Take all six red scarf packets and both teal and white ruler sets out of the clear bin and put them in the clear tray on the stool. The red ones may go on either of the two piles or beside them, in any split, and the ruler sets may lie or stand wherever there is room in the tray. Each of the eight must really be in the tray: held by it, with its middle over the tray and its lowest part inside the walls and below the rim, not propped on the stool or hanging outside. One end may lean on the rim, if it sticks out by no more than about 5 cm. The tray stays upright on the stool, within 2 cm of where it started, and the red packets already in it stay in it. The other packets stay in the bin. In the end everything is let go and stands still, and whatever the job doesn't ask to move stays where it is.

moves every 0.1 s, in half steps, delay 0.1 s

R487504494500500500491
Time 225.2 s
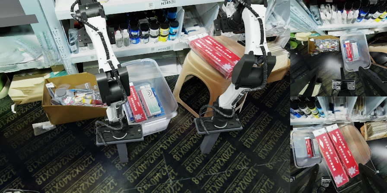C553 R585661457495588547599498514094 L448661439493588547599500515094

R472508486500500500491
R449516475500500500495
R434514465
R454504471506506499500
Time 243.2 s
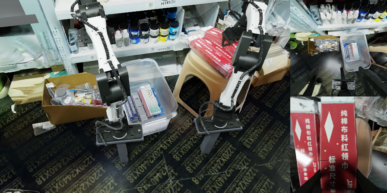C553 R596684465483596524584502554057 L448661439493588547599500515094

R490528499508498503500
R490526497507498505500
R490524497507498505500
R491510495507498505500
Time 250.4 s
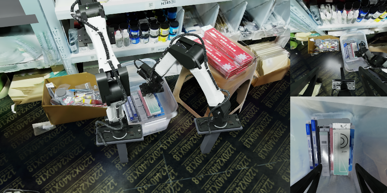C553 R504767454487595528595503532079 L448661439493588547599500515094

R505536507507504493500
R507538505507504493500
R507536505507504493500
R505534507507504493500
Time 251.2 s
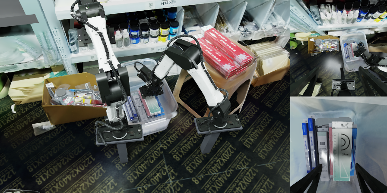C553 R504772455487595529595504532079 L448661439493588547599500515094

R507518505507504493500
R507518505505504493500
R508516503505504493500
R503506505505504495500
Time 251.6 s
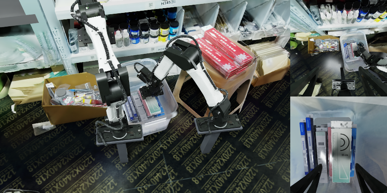C553 R505774454490595530595501531079 L448661439493588547599500515094

R497498508
R495494507
R495496507
R495498503
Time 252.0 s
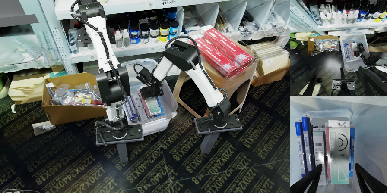C553 R505774455491594532595499530079 L448661439493588547599500515094

hold
hold
R503502496
R503502496
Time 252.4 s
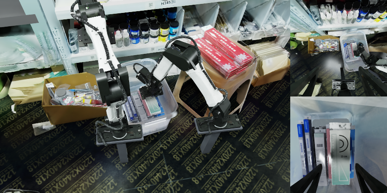C553 R505773456490594532595499530079 L448661439493588547599500515094

R503502496
R503502496
R503502496
R503502496
R503502496
R504512499
R504522499
R504530499
R499530504
R493526509503498506500
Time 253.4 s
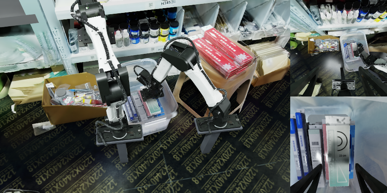C553 R507779454494595530595497530079 L448661439493588547599500515094

R488524512503498506500
R486524514505498509500
R486526514503498506500
R486522514503498508500
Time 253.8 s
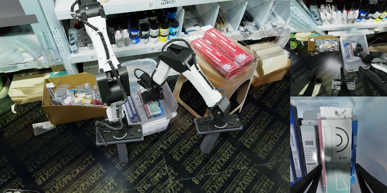C553 R508784453494595530595497530079 L448661439493588547599500515094

R486520514503498506500
R484510514503498508500
R484504514503498506500
R488500514503498506500
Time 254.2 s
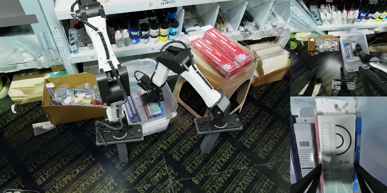C553 R507787454493595530595498530079 L448661439493588547599500515094

R490500511503498506500
R493498509501498504494
R493498507501498504494
R495498505501498504488
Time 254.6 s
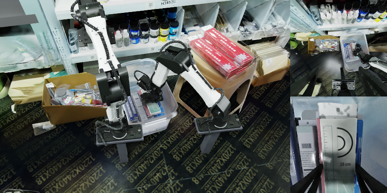C553 R506787454492595531595498530074 L448661439493588547599500515094

R495498503501498504488
R496498501500498502488
R498500498500498502488
R500482498498498500488
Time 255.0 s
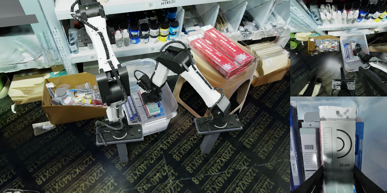C553 R505787455490594532595499531061 L448661439493588547599500515094

R501464496498498500494
R501428496498500500494
R503390496498500500494
R500346502500500500504
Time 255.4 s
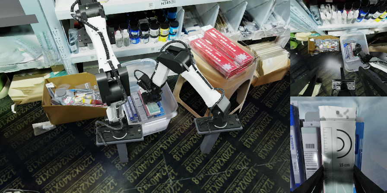C553 R506783454491595531595499532061 L448661439493588547599500515094

R497326504
R511324495
R531334484495500493500
R550344473493494491500
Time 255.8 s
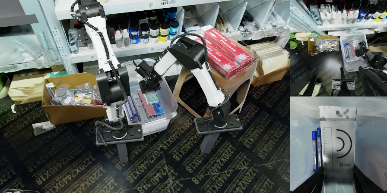C553 R502756457485593535595503532061 L448661439493588547599500515094

R561346470493490489500
R574348464493484489500
R582354459493480489500
R596362451491476489500
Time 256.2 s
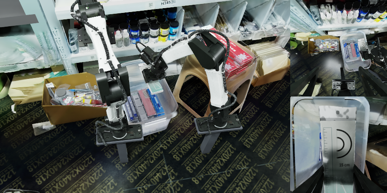C553 R508732456483593534593503538061 L448661439493588547599500515094

R605372444491474489500
R609378441491474489500
R610380437491474489500
R608380436491476489500
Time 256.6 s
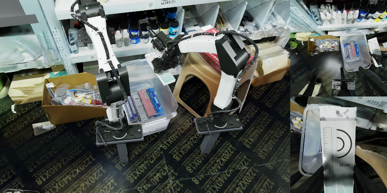C553 R521711452481593533588501547061 L448661439493588547599500515094

R604378436491480491500
R597366441493484495500
R595358443494488497500
R593368442494492497500
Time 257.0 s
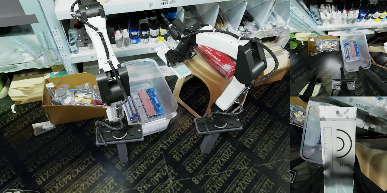C553 R535692448481593531585500553061 L448661439493588547599500515094

R590380438493494495500
R575408438493494495500
R563426442492494497500
R543454450492494497500
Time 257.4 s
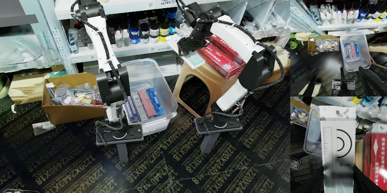C553 R545677444482594530584499554061 L448661439493588547599500515094

R528470459494496499500
R517478466
R514480472
R512478475
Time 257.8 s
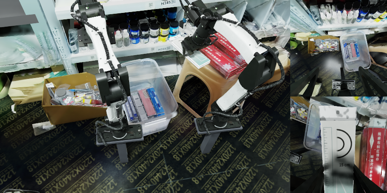C553 R547676442483595527583499555061 L448661439493588547599500515094

R511478477
R509478481
R506484489
R503494494
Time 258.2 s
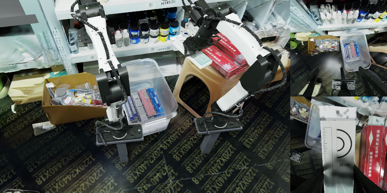C553 R548673439481594528583500555061 L448661439493588547599500515094

hold
hold
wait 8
R513502510
R524502515
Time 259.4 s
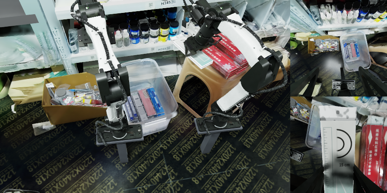C553 R549673439481594528584500555061 L448661439493588547599500515094

R549502527
R560502531
R570502534500492498500
R568502534500488498500
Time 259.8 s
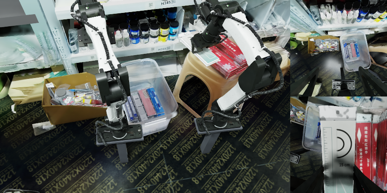C553 R560673445483594529587500549061 L448661439493588547599500515094

R560502533498484500500
R560502535498484500500
R562502535500484502500
R543500524500484502500
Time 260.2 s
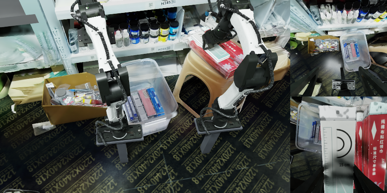C553 R573674451484594529587500549061 L448661439493588547599500515094

R532506519500484502500
R524512515500484502500
R518522513500486502500
R514530512500490502500
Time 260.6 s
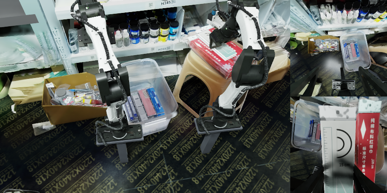C553 R580675454483594528586500552061 L448661439493588547599500515094

R501538510500490502500
R495544509499492504500
R495542509502494502500
R495540509504496503500
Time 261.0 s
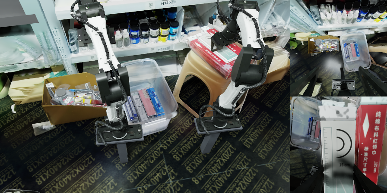C553 R580681453482595525584502554061 L448661439493588547599500515094

R495534509506496503500
R495528507508496503500
R495514507510496501500
R496508501508496501500
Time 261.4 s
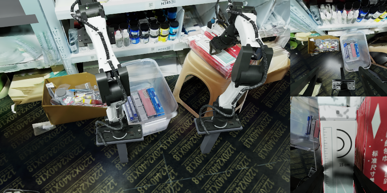C553 R580686454482595526584501554061 L448661439493588547599500515094

R496506501504498501514
R496506501504498503508
R496506499
R494506499
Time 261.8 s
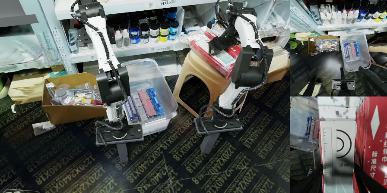C553 R580686454482595527584501554069 L448661439493588547599500515094

R496490497
R496474499
R496450499
R498424500
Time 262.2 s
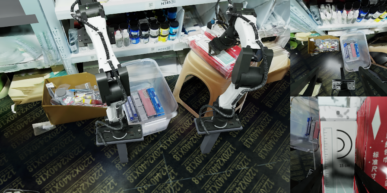C553 R580684455482594530584499554069 L448661439493588547599500515094

R497414495496498501525
R496422487490498501525
R497444479488498500514
R495456475490498501500
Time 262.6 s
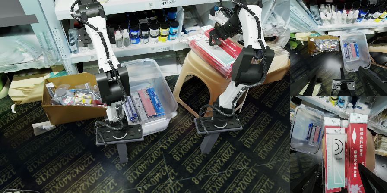C553 R580668458482592536584495554093 L448661439493588547599500515094

R497480475488500500500
R497494481488500500500
R498506486486500502500
R499508490488500500500
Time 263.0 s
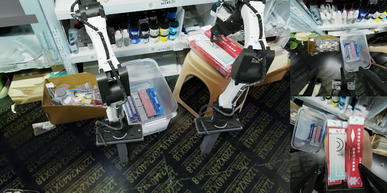C553 R580665456482592535584496555093 L448661439493588547599500515094

R499504494490500501500
R499502494492500501500
R501502496494500501500
R501502496
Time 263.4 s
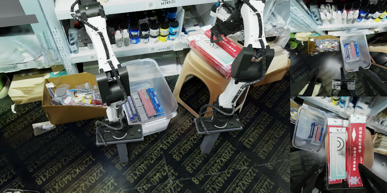C553 R580666455482593532584498555093 L448661439493588547599500515094

hold
hold
hold
hold
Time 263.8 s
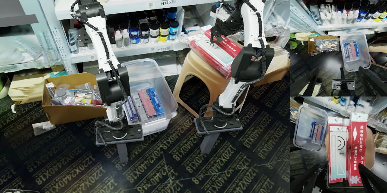C553 R580666455481593531584499555093 L448661439493588547599500515094

hold
hold
hold
hold
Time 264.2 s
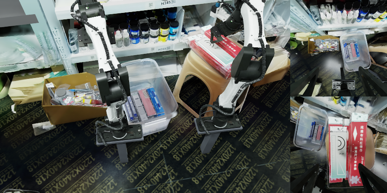C553 R580666455481593531584499555093 L448661439493588547599500515094

hold
hold
hold
hold
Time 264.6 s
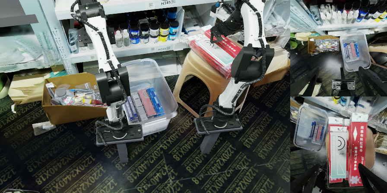C553 R580666455481593531584499555093 L448661439493588547599500515094

hold
hold
hold
hold
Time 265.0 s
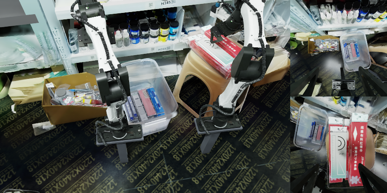C553 R580666455481593531584499555093 L448661439493588547599500515094

done
